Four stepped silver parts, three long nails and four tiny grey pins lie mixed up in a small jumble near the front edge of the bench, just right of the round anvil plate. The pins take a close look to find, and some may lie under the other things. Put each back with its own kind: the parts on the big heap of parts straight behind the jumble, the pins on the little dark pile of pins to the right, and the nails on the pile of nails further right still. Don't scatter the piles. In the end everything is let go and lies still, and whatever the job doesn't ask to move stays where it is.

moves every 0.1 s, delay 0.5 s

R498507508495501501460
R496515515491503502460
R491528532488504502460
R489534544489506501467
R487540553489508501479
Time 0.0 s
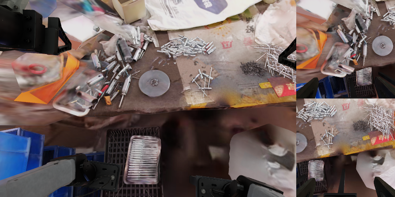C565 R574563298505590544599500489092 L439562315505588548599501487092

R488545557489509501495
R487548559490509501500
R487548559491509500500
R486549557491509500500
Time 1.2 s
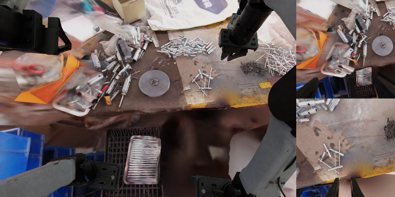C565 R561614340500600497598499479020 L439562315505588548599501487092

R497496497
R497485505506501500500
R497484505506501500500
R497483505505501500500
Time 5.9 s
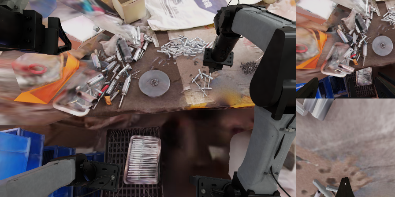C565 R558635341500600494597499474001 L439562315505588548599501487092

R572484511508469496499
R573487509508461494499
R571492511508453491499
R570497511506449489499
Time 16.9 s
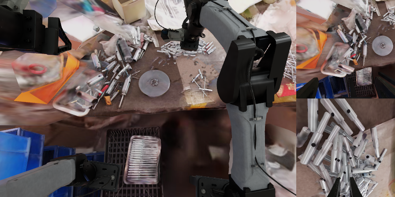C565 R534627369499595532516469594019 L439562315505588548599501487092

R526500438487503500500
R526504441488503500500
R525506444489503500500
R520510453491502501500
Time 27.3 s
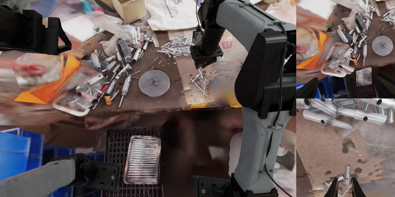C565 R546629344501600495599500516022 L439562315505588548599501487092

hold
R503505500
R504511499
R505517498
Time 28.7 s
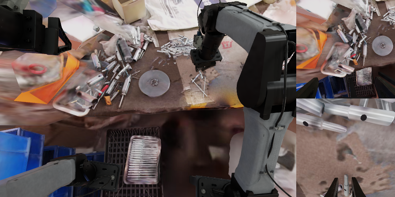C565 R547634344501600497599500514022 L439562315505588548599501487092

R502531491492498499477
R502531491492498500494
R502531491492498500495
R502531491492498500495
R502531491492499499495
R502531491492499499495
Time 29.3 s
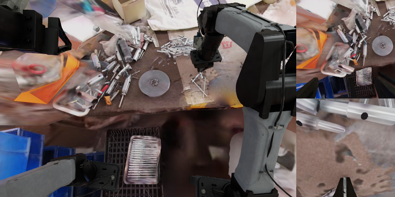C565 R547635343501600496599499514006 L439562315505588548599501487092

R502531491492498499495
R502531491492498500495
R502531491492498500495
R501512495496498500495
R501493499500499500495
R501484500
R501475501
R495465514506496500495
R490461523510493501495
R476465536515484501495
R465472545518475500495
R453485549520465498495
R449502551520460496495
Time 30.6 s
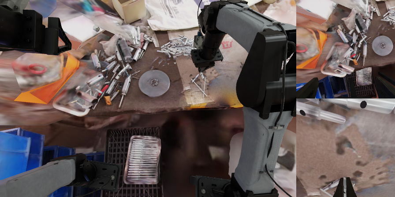C565 R547632342501600493599500514006 L439562315505588548599501487092

R453523547517458492495
R456534545515457489495
R463540537512459486495
R468541530510460485495
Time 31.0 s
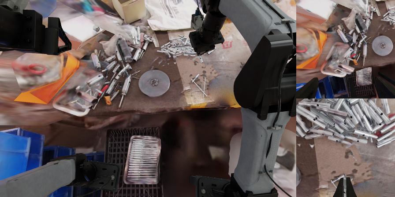C565 R539614357499598519595496530006 L439562315505588548599501487092

R477542517505467485495
R484541509502473486495
R490534504499482490495
R494530500497488493495
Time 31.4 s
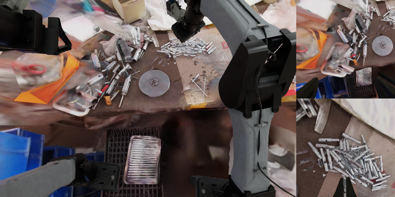C565 R524615373493591541576479561006 L439562315505588548599501487092

R495529500497493495514
R495525500497495496509
R500508502499497498505
R504491504502498499500
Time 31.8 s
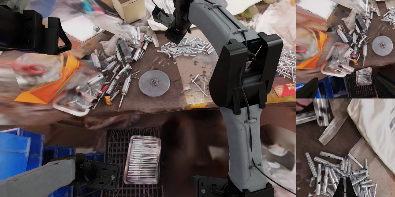C565 R520620378491589546556467576006 L439562315505588548599501487092

R510484490498501499506
R513478475494503499506
R522478454488508500500
R528482440484512500500
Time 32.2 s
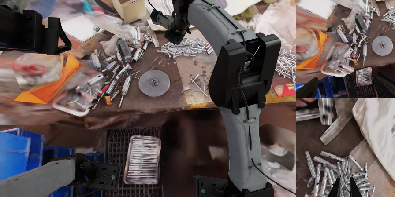C565 R519620378491589545551465578014 L439562315505588548599501487092

R532497431480517500500
R532510430479519500500
R531522431478521499500
R530527432478522499500
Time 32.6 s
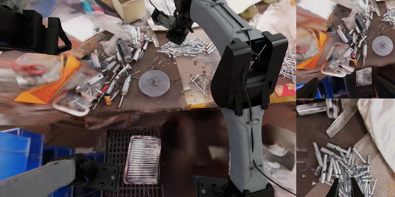C565 R522615369493592538552471580019 L439562315505588548599501487092

R525529443482521499500
R521530453485519499500
R513527470490514499500
R507525483494510499500
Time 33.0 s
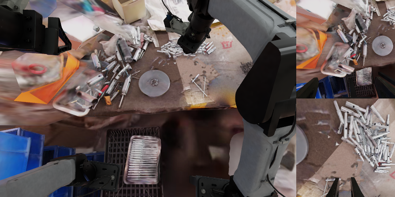C565 R533614345499599517566488574019 L439562315505588548599501487092

R503517493497506499500
R502510495498503499500
R502506498
R502506498
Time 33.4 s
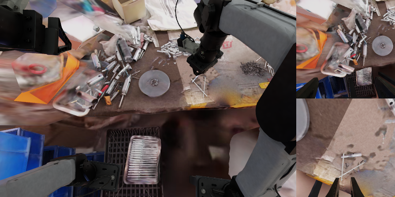C565 R540621329502600500578499563019 L439562315505588548599501487092

R502506498
R502506498
R502506498
R502506498
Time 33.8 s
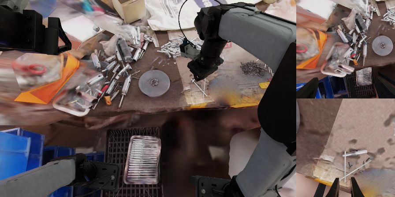C565 R541624327502600497582500558019 L439562315505588548599501487092

R502506498
R502505498
R501503499
R501503499
R500502500
R500502500
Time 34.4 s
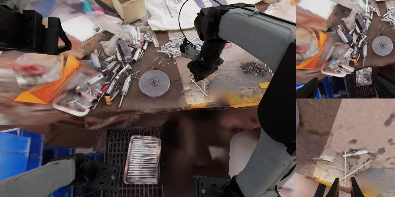C565 R541625326502600497582500557019 L439562315505588548599501487092

R500502500
R500502500
R500502500
R500502500
R500502500
R500502500
R500502500
R500502500
R500502500
R500502500
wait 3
R498508502499500500495
R497514505499500500495
R497518505
R496519503
R497517501
R497517498
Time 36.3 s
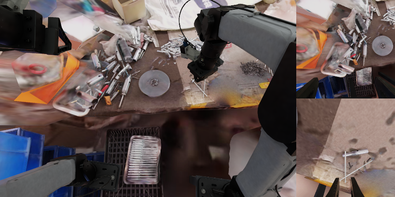C565 R541625326502600497582500557017 L439562315505588548599501487092

R498521495497500500500
R498523494496500500500
R498517494497500500500
R498509496
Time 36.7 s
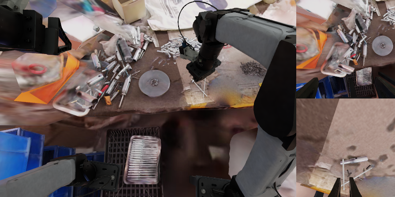C565 R540629329502600499582499557015 L439562315505588548599501487092

R498504497
R498503498
R498503498
R498503498
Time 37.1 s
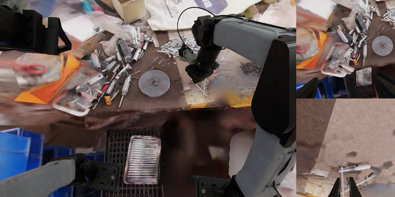C565 R541633329502600498582500557015 L439562315505588548599501487092

R498503498
R498503498
R498503498
R498503498
R499503498
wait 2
R500501499500500500485
R500501499500500500485
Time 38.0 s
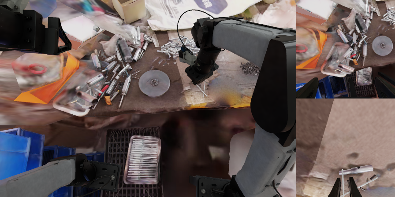C565 R541634328502600497582500557015 L439562315505588548599501487092

hold
hold
hold
hold
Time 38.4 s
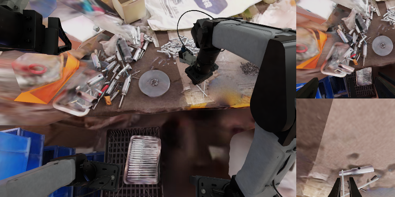C565 R541634328502600497582500557002 L439562315505588548599501487092

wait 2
R500497499
R500492499
R500487499
R500481501
R499481503
R498481509504500501499
R498482512505500501499
R498482512506500501499
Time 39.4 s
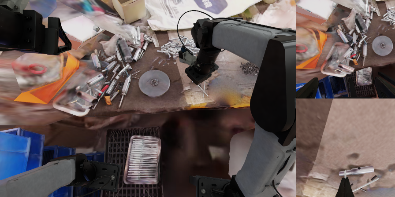C565 R541634328502600496582500557001 L439562315505588548599501487092

R498484511505500501499
R498484510505500501499
R498484510505500501499
R498484510505500501499
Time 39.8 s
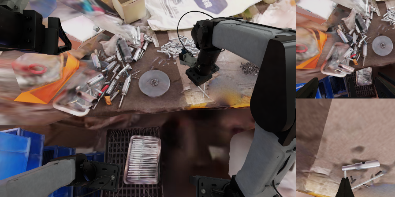C565 R541634326503600493582502557001 L439562315505588548599501487092

R498484510505500501499
R498484510505500501499
R498484510505500501499
R499486509505500501499
R499488506504500500499
R499491504
R499492504
R499492503
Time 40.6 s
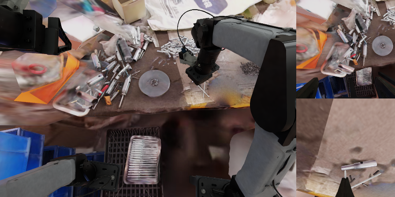C565 R541633327502600494582501557001 L439562315505588548599501487092

R499492503
R499492503
R499492503
R499492503
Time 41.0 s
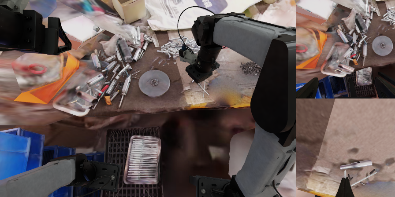C565 R541631328502600496583501556001 L439562315505588548599501487092

R499493502
R499493502
R499495501
R499497501
hold
R499498501
R499496501
R499494501
R499484501
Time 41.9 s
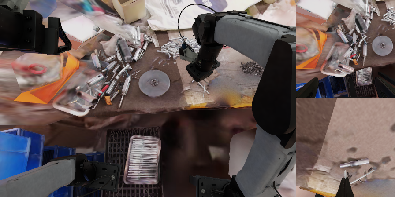C565 R541630328502600497583500556001 L439562315505588548599501487092

R499475501
R513470506503499501499
R526469512506499501499
R549477517507497500499
R567485520508495499499
R576493519508492498499
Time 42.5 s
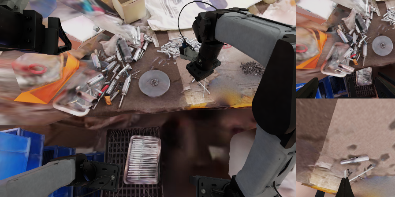C565 R541627328502600495583501556001 L439562315505588548599501487092

R576497519508488496499
R575500522508486495499
R575505522507484493499
R576515521505484492499
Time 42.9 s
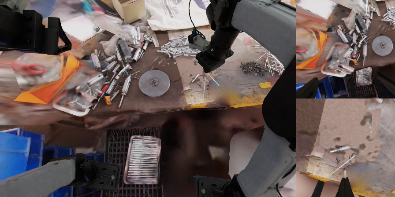C565 R550618332502600501584498555001 L439562315505588548599501487092

R576525518501484492499
R576530517500484491499
R576530519500485491499
R574532517500485491499
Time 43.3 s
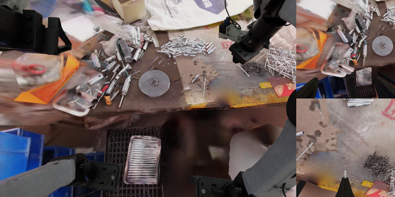C565 R579612340506598517580486558001 L439562315505588548599501487092

R571534516500486490499
R560538512498487492499
R550540510497488493499
R533541506496490495499
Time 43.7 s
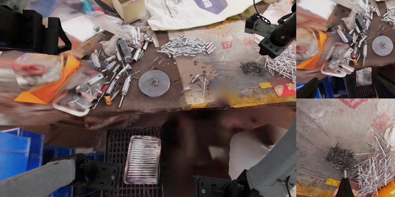C565 R605615347513596524572474564001 L439562315505588548599501487092

R521541502496492497499
R511534499496494499499
R506529497495496500499
R504527495495497501514
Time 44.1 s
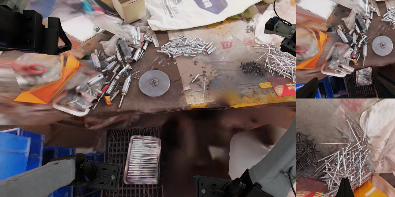C565 R626619352520593530563465569001 L439562315505588548599501487092

R504526495495498502510
R501510498498498500505
R497493502500497499500
R484487496499500502509
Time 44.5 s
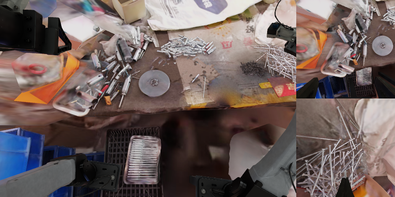C565 R630623354522592531558462572001 L439562315505588548599501487092

R473480490499503504509
R454480482499509508505
R438484475498515512500
R431494471497522515500
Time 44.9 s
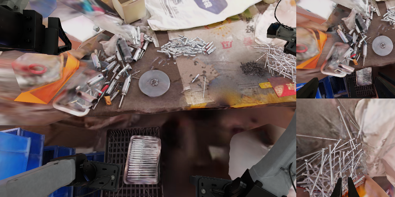C565 R630623354522592531557462573011 L439562315505588548599501487092

R430503469496528517500
R431510467494533517500
R431512467493536517500
R432513467492538516500
